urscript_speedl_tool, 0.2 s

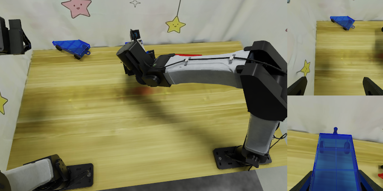R 8 535 439, -12 56 82, 97 -11 21, 71. L -296 317 279, -4 86 50, 99 -2 12, 92. Camera 631, 5 89 45, 100 -6 0

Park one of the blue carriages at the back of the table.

speedl(in_tool([-0.051, 0.000, 0.035, -0.08, 0.01, 0.04]), a=5) # right
rq_move(172) # right
speedl(in_tool([0.000, 0.000, 0.000, 0.00, 0.00, 0.00]), a=5) # left
rq_move(0) # left
